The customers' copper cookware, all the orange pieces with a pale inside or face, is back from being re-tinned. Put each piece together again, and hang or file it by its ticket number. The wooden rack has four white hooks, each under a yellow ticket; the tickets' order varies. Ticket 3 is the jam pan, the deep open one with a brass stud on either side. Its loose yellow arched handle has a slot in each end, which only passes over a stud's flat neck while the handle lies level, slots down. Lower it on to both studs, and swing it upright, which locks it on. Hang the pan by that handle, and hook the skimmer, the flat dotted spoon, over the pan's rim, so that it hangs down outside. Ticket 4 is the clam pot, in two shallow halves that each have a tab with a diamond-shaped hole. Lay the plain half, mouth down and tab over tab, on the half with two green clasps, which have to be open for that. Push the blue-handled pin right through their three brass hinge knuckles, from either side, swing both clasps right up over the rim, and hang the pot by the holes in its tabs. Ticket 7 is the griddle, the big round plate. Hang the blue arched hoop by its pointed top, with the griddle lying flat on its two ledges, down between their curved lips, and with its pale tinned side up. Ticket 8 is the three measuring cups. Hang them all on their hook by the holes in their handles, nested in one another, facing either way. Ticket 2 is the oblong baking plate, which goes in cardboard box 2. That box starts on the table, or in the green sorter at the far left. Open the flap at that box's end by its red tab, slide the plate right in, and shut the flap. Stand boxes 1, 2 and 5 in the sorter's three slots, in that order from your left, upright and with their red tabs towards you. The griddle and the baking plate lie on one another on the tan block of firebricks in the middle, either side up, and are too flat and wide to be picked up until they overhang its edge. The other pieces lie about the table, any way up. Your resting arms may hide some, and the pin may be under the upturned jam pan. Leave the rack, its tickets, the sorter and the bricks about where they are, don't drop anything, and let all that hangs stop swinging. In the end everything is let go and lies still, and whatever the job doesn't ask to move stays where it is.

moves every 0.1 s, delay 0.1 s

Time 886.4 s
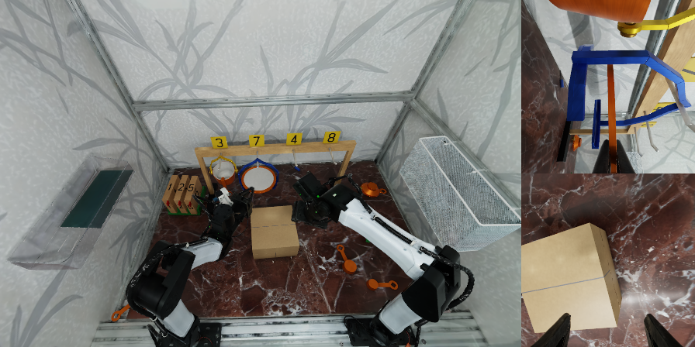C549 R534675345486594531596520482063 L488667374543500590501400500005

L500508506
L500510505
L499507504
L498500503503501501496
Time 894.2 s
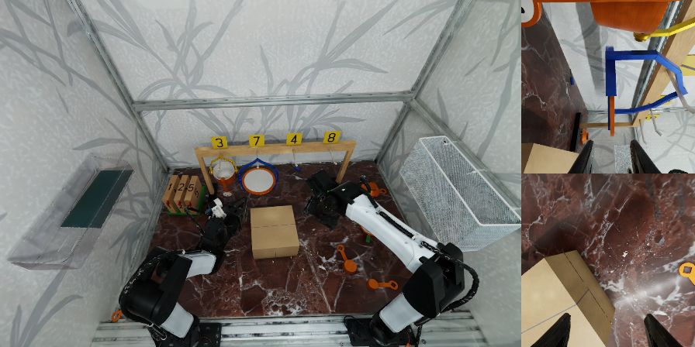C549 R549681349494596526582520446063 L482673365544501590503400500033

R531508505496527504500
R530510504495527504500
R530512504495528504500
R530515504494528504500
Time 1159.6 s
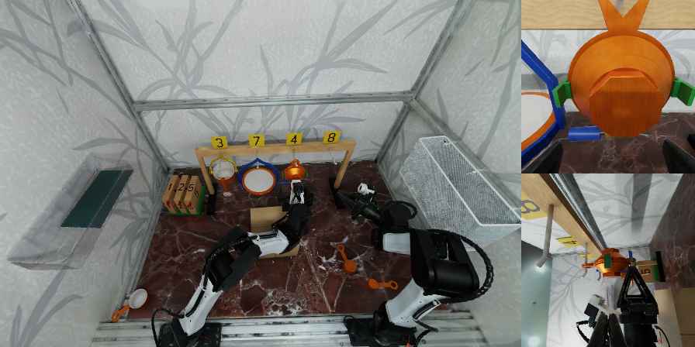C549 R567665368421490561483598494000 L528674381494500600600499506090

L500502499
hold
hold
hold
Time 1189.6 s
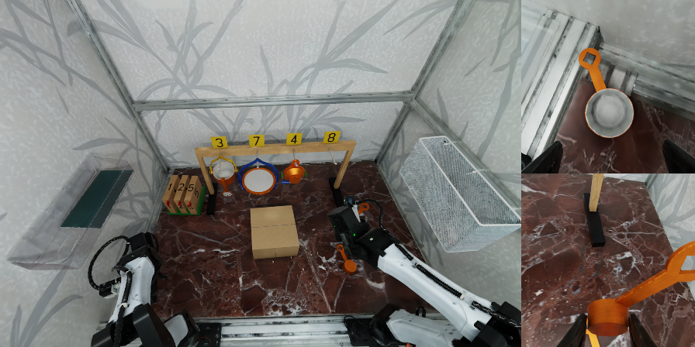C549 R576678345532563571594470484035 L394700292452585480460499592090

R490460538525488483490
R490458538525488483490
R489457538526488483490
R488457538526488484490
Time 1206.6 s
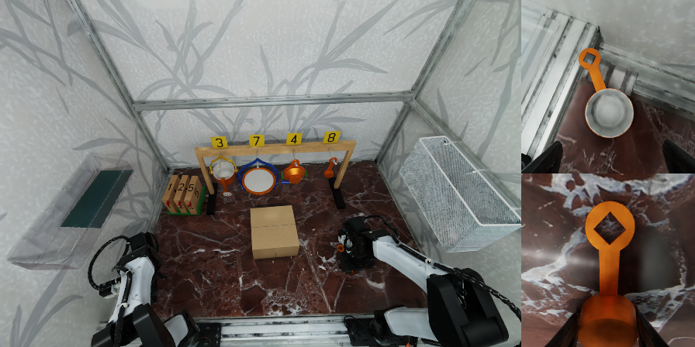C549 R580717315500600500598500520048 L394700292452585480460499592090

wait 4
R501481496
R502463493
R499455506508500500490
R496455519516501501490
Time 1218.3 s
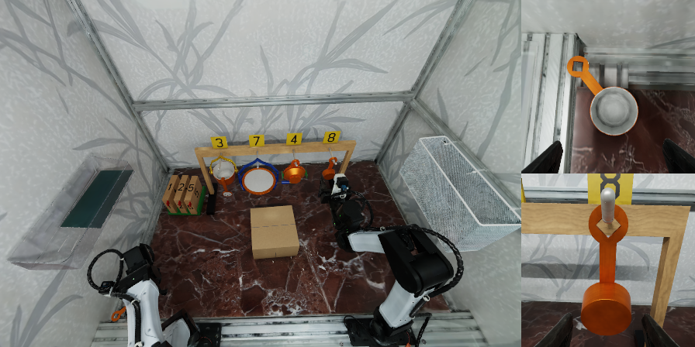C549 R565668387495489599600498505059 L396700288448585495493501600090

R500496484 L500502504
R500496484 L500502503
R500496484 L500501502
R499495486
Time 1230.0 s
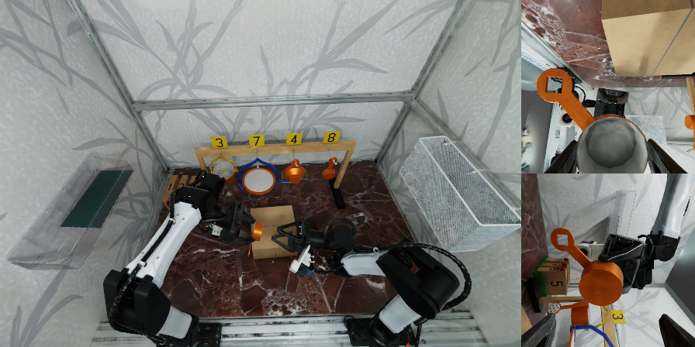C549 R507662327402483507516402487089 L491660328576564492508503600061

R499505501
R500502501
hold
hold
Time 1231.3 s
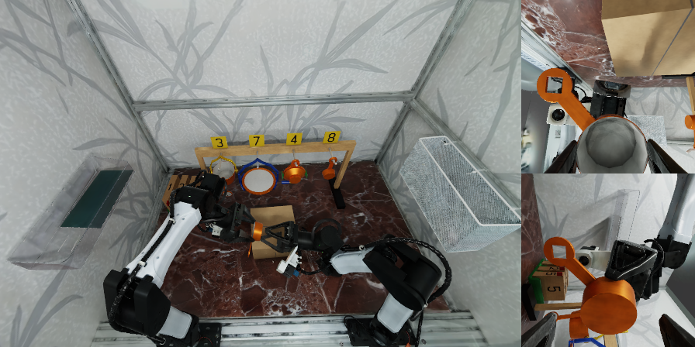C549 R498663327402481508518403485089 L491660328576564492508503600061

R491496507500503501500
R491493507501503501500
R491491507501503502500
R493493507
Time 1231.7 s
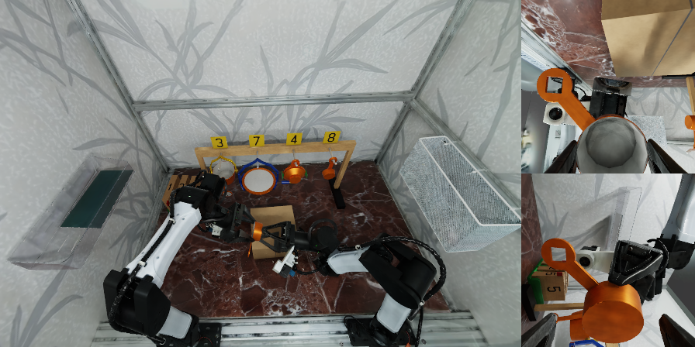C549 R495662327402480509518403485089 L491661328576564492508503600061

R495496506
R497497506
R497497506
R497497505
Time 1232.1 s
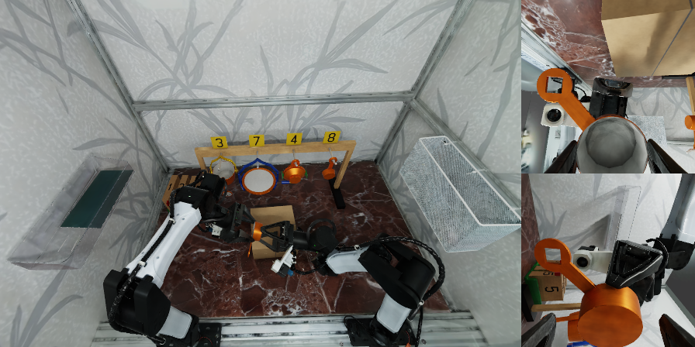C549 R495662327402480509519403485089 L491661328576564492508503600061

R497497505
R497497504
R498498503
R499500502
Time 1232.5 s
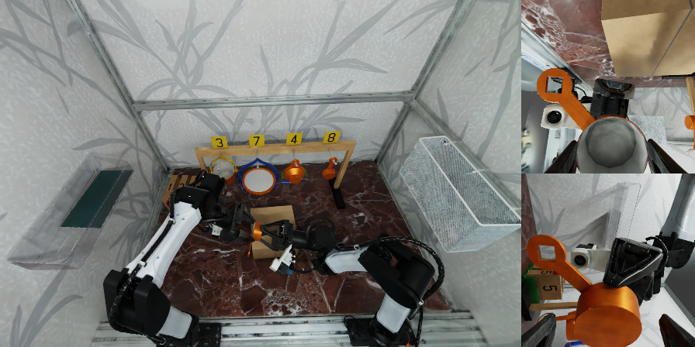C549 R494661328403479511519403484089 L491661328576564492508503600061

hold
hold
hold
hold
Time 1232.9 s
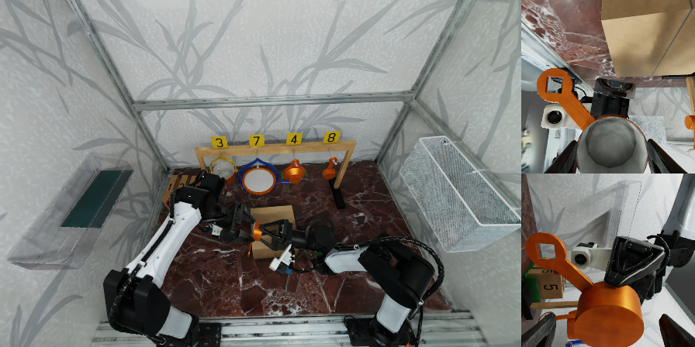C549 R494662329403480511519403485089 L491661328576564492508503600061

R500499500500500500460
R500499500500500500460
R500499500500500500460
R500500500500500500460
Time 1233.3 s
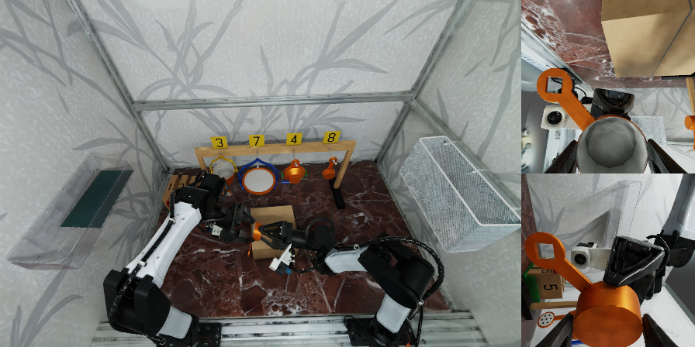C549 R494661329403479511519403485058 L491661328576564492508503600061

R500500500500500500460
R500500500500500500460
hold
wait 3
L501500500500500499518
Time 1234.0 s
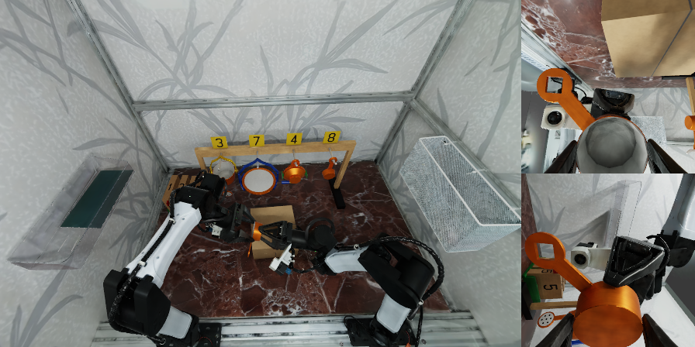C549 R494661329403479511519403485058 L491661328576564492508503600061

L501499500500500499518
L500499500500500500516
hold
R501498499
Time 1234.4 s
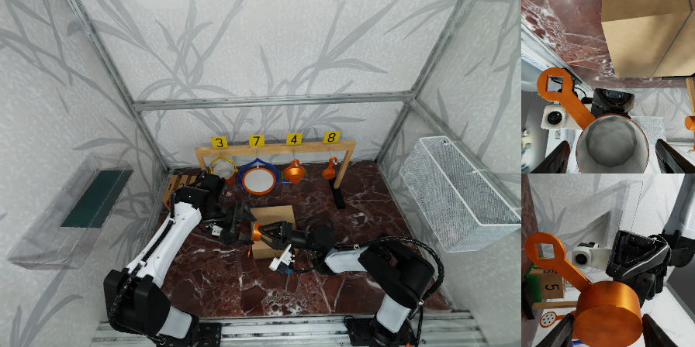C549 R494662329403480512518403486058 L491661328576564492508503600077

R501498499
R501498499 L491491499
R501498499 L482483498
R501498499 L479480501
R501498499 L478482504
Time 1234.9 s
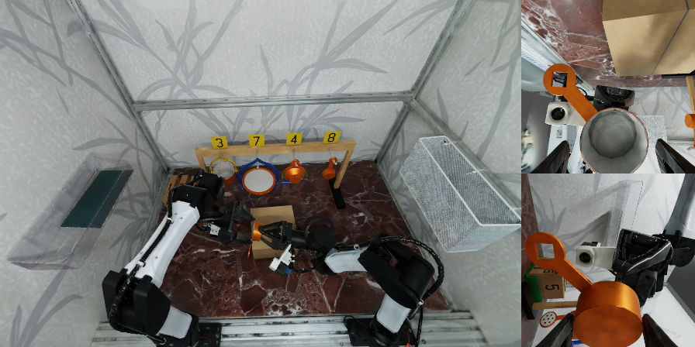C549 R494662329403480512518403486058 L488657328576564494507501600077

R501498499 L483488501
R501498499 L485491498
L490493496
L494495496
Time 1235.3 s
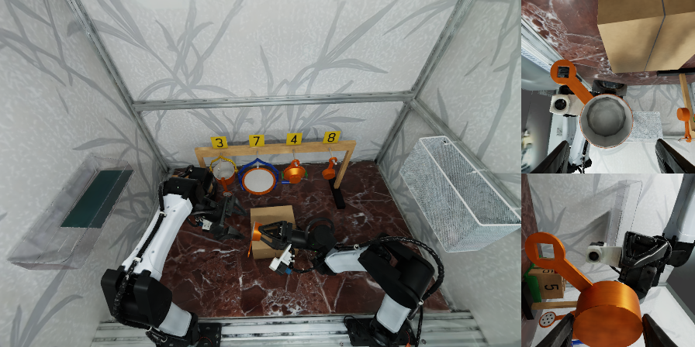C549 R494662329403480512518403485058 L483654329576564493508501600077

L497497496
L497498498
L497498499
L497498499
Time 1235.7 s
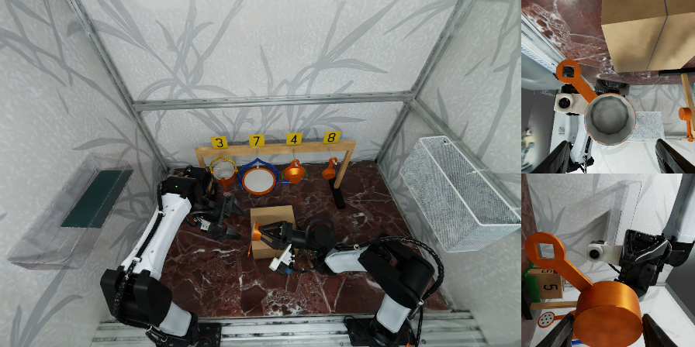C549 R494661329403480511519403485058 L483654329576564492509502600077

L498498500
L498498500
L499499500
hold
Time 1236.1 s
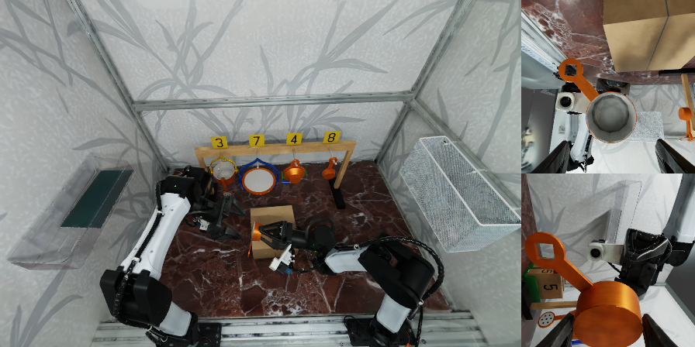C549 R494662329403480512519403485058 L483653328576564492508503600077

hold
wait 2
R505496510493503501490
R509493519486505503490
R514492526479508505490
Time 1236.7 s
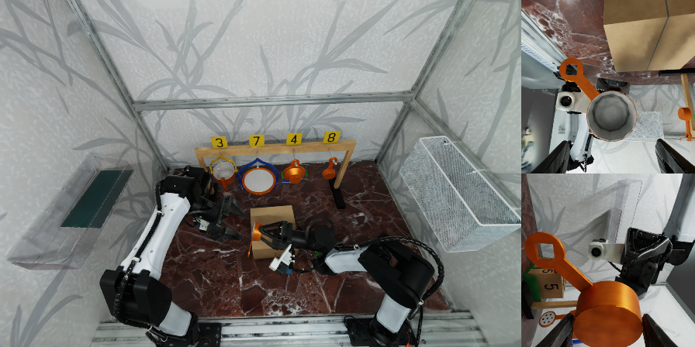C549 R494661329403479513519403488058 L483653328576564492508503600077

R517492529475509506490
R519494531473510507490
R520497530472510508490
R520499529471510509490
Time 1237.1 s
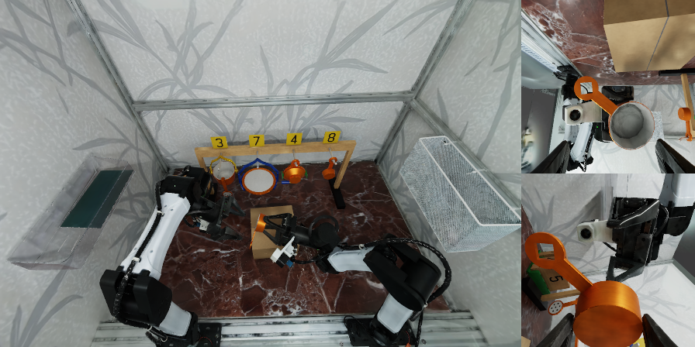C549 R499659337406478526525403506058 L483653328576564492508503600077

R521500529471510510490
R523499529472510511490
R524498529473510513490
R525498528473510514490
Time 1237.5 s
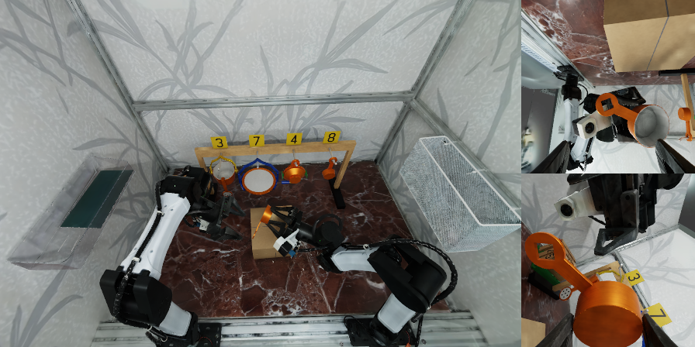C549 R504659344412478541535410526058 L483653328576564492508503600077

R526498527473509515490
R527498526474509516490
R528497525475510516490
R528499524476510517490
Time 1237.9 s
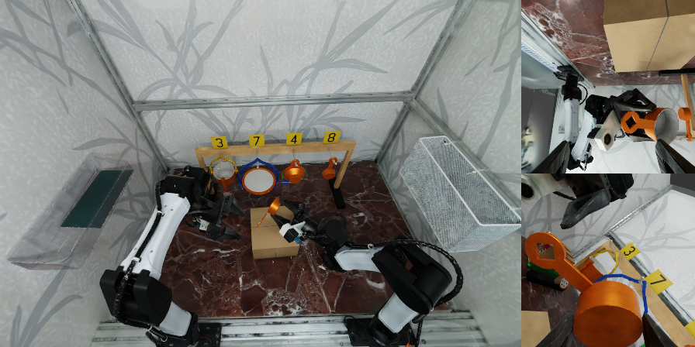C549 R511659351419478555549423542058 L483653328576564492508503600077

R528499523476509518490
R530499523477509519490
R530500522478510520490
R531499520479510520490
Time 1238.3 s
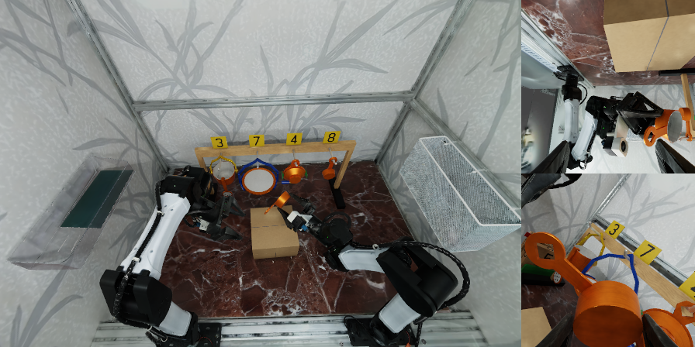C549 R519659357429479567564442550058 L483653328576564492508503600077

R531499519480510521490
R533498519481509522490
R533498518482509523490
R533499517482509523490
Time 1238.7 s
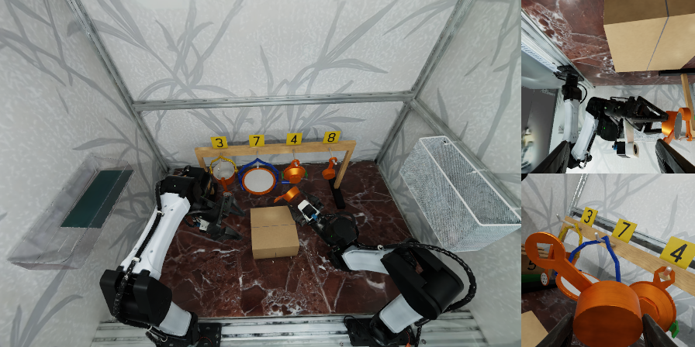C549 R527659362440479577578464551058 L483653328576564492508503600077

R532500515483509523490
R533499514484510524490
R534500513485510524490
R535501513486510525490
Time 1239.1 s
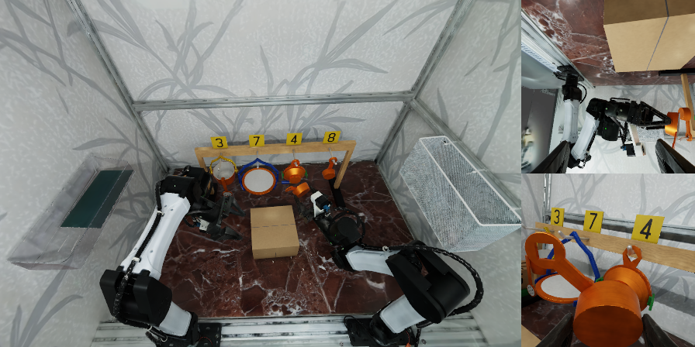C549 R536659366453480586588489546058 L483653328576564492508503600077

R535501512487510525490
R535501511488510526490
R535500509489510526490
R536500508490510527490
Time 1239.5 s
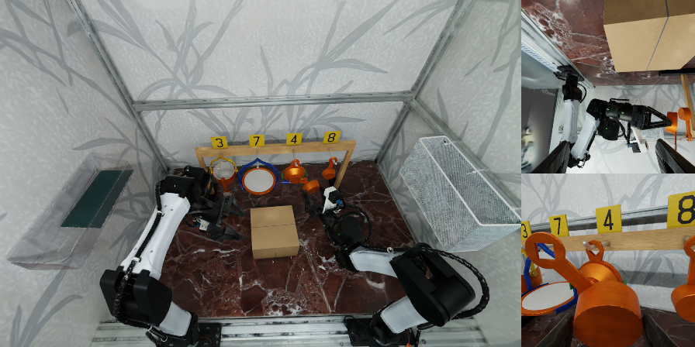C549 R545659369467482592592515536058 L483653328576564492508503600077

R536500507491510527490
R536501506492510527490
R536502505493510527490
R535502504495510527490
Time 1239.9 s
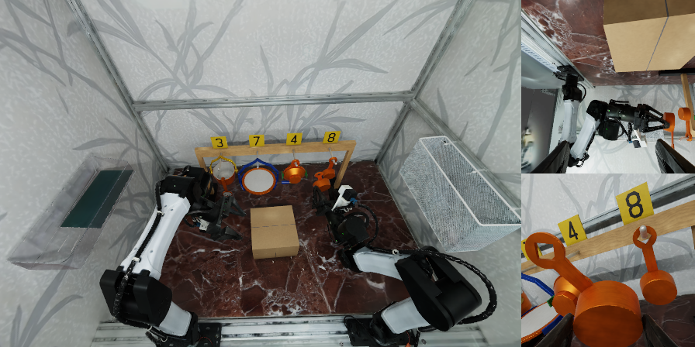C549 R555659371481483597589540524058 L483653328576564492508503600077

R532501503496510525490
R526500502497508521490
R518500506498505515490
R513502509499503510490
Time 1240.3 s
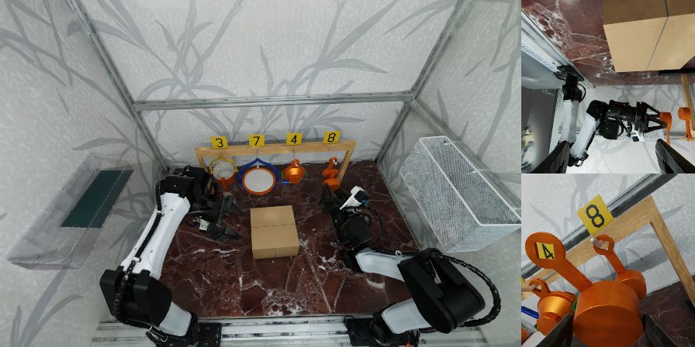C549 R562659371494484599580558515058 L483653328576564492508503600077

R508503512499502506490
R505504514499501505490
R503503515500500504490
R503500515501500504490
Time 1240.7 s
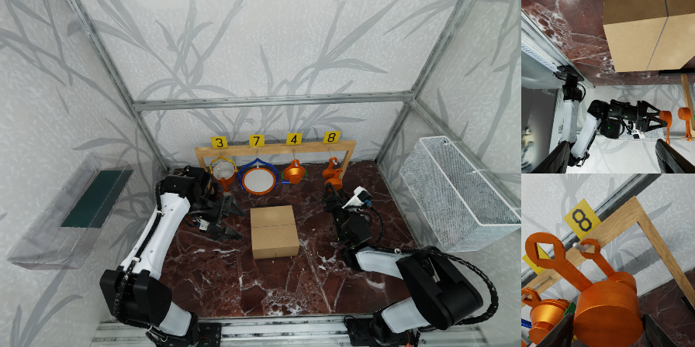C549 R564661373496486599578562512058 L483653328576564492508503600077

R503499515501500503490
R502496512502500503490
R501495509502500503490
R501495507502499502490
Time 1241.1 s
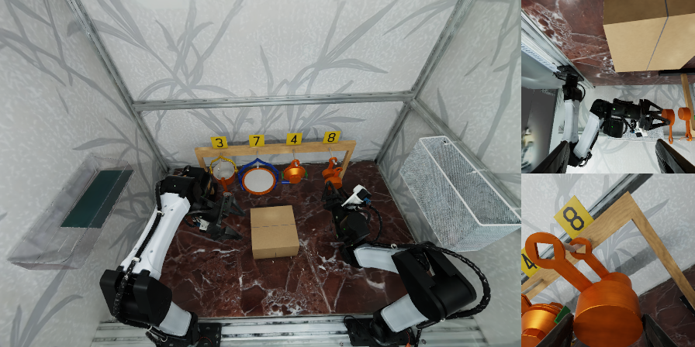C549 R564663376498487599577563510057 L483653328576564492508503600077

R501495507
R501495507
R500495507
R500496505
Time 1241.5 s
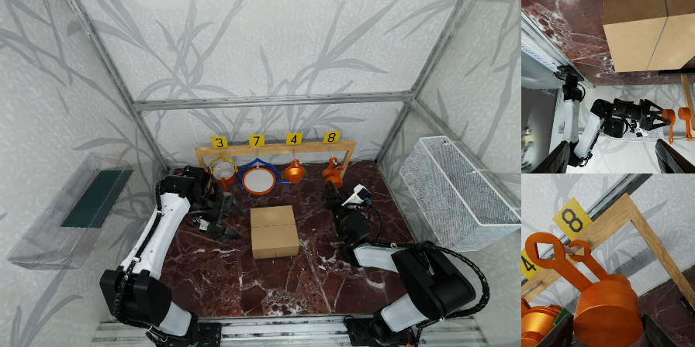C549 R565662377499486599576564510057 L483653328576564492508503600077

R499497502
R499499501
hold
hold
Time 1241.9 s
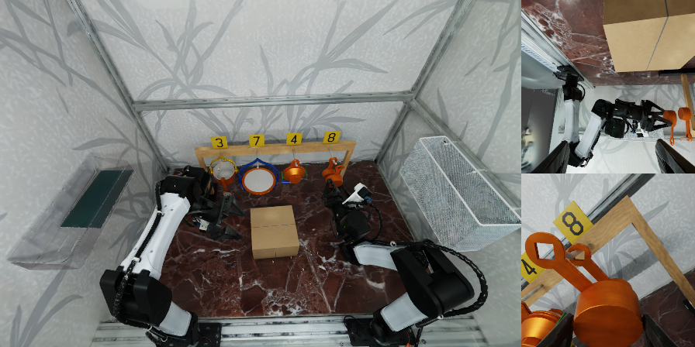C549 R565661377498485599576564511057 L483653328576564492508503600077

hold
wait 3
R499500503
R498501506
R498502507
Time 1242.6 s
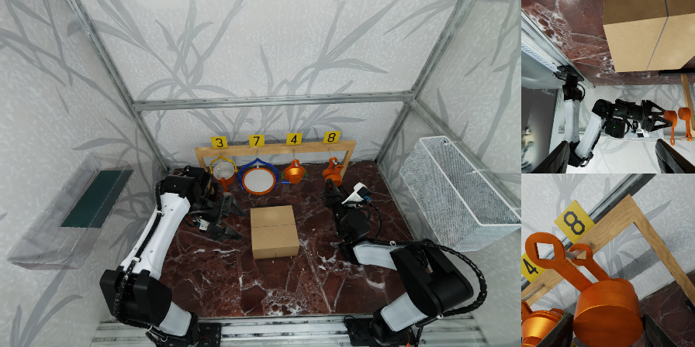C549 R565661378497485599576564512057 L483653328576564492508503600077

R498503507
R498502506
R498501506
R499500504
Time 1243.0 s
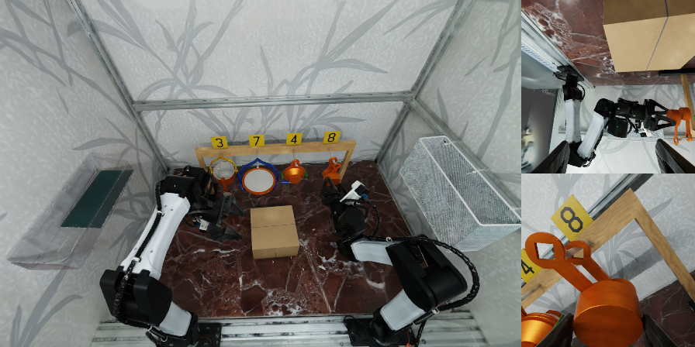C549 R564662381497485599576564512057 L483653328576564492508503600077

hold
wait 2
R501501503
R501502505
R500502505
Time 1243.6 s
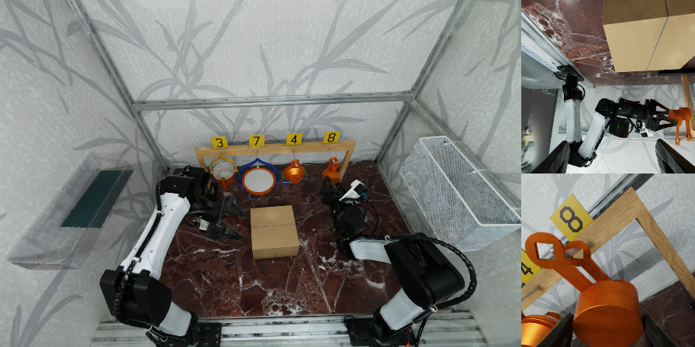C549 R564662382498485599576564512057 L483653328576564492508503600077

R500503506
R499502506
R500502505
R499501503
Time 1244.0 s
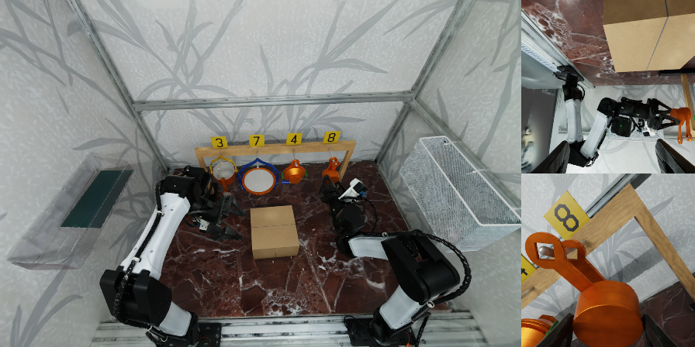C549 R564663384498485599576564511057 L483653328576564492508503600077

hold
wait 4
R500502502
R500504504
R500505506
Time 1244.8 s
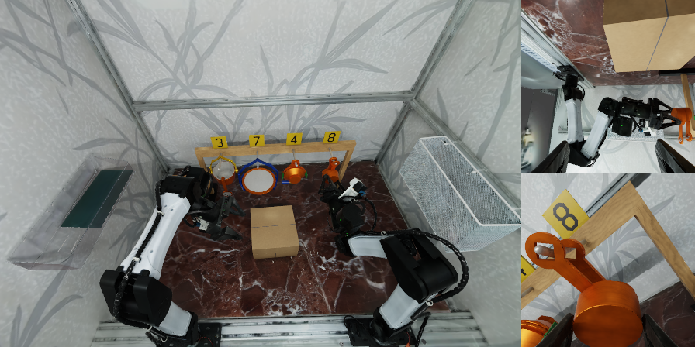C549 R563664384497485599576564512057 L483653328576564492508503600077

R500504508
R500502509
R500500509
R500500508
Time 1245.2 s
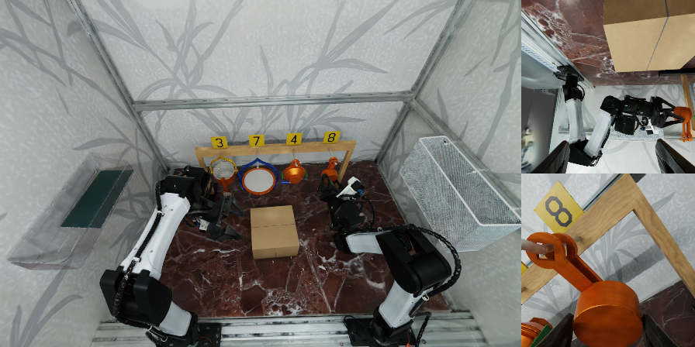C549 R563665387497485599576564511057 L483653328576564492508503600077

R500501508
R501502508
R501503505
R501502502
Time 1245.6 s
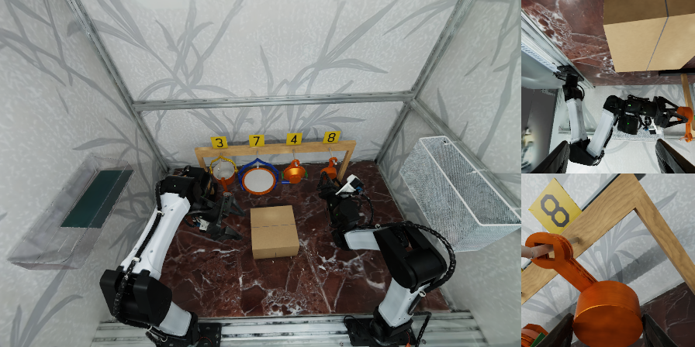C549 R563665390497485599576564512057 L483653328576564492508503600077

hold
hold
hold
R500501500500500500515
R500501500500500500515
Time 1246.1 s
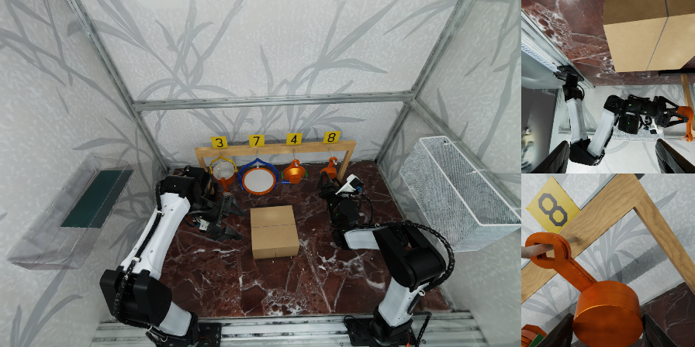C549 R563665390497485599576564512058 L483653328576564492508503600077

R500501500500500500514
R500502500
R500502491
R500502484
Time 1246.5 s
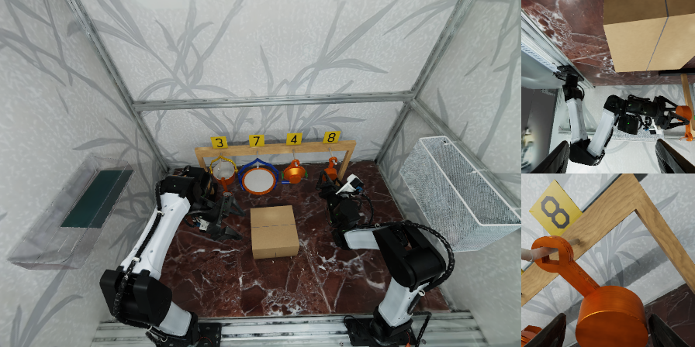C549 R563665390497484599576564512071 L483653328576564492508503600077

R500501478
R501497480
R499492482
R498493483
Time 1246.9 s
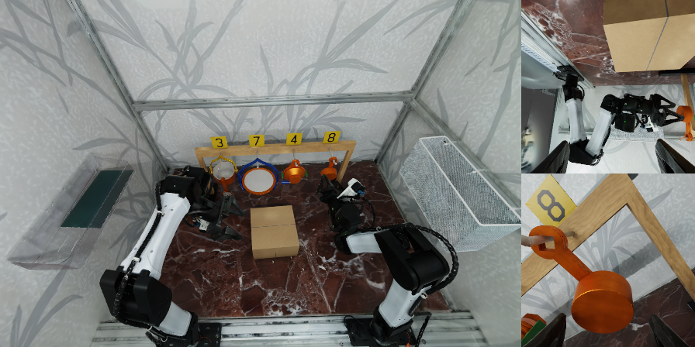C549 R564666386497486599576564512071 L483653328576564492508503600077

R498498483
R499499483
R500497484
R500496484
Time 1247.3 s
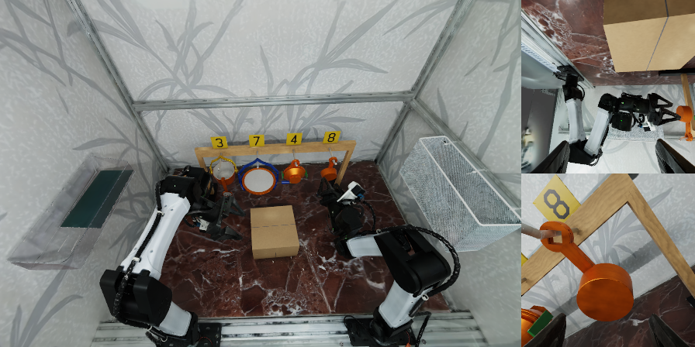C549 R563668383496487599576564512071 L483653328576564492508503600077

R500495484
R500494487
R500493490
R501493492
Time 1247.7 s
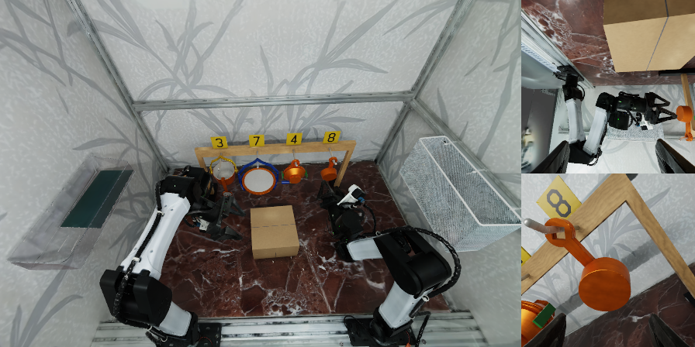C549 R563669381496486599576564512071 L483653328576564492508503600077

R500494492
R500495492
R500495492
R500495494
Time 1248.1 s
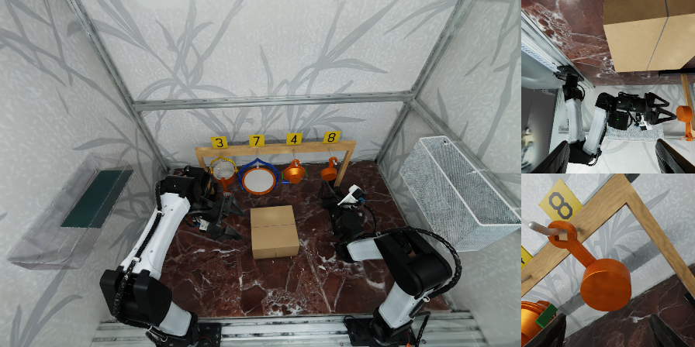C549 R563668380497485599575565512071 L483653328576564492508503600077

R501497497
hold
R500502499
hold
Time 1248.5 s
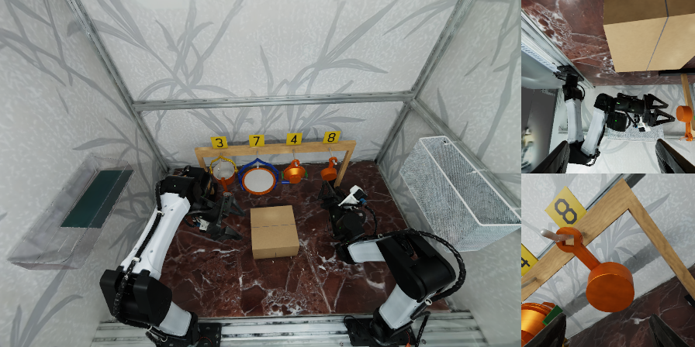C549 R564667379498485599576564512071 L483653328576564492508503600077

hold
hold
hold
hold
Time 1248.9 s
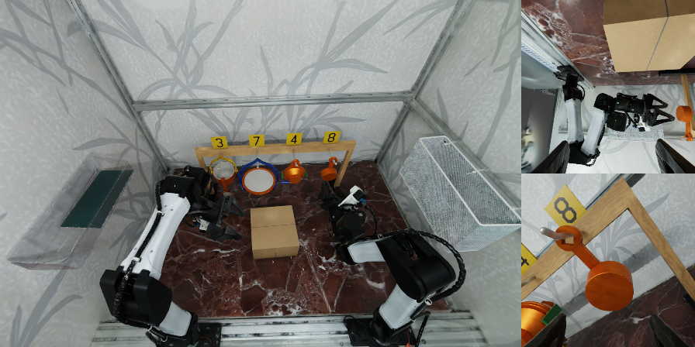C549 R564667379498485599576564512071 L483653328576564492508503600077

hold
hold
hold
hold
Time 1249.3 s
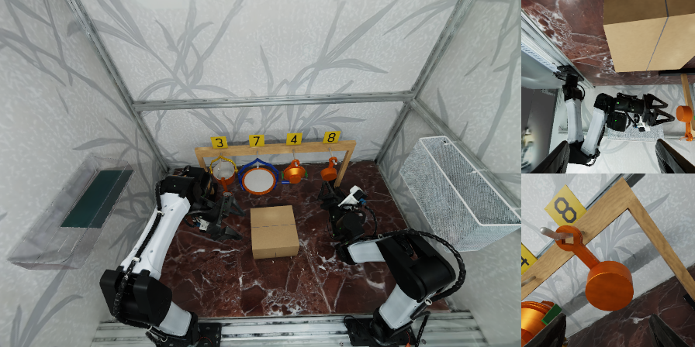C549 R564667379498485599576564512071 L483653328576564492508503600077

hold
hold
hold
hold
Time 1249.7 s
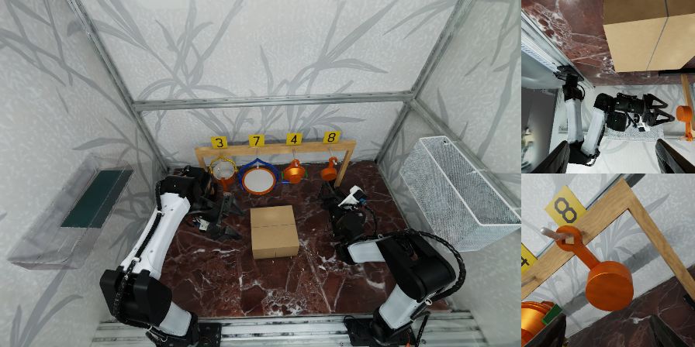C549 R564667379498485599576564512071 L483653328576564492508503600077

hold
hold
hold
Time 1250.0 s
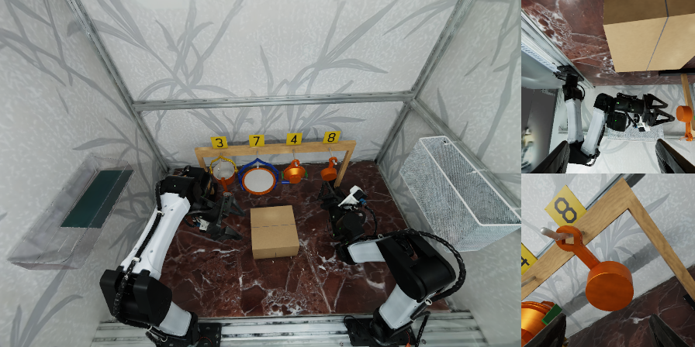C549 R564667379498485599576564512071 L483653328576564492508503600077

hold
hold
hold
hold
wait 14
done
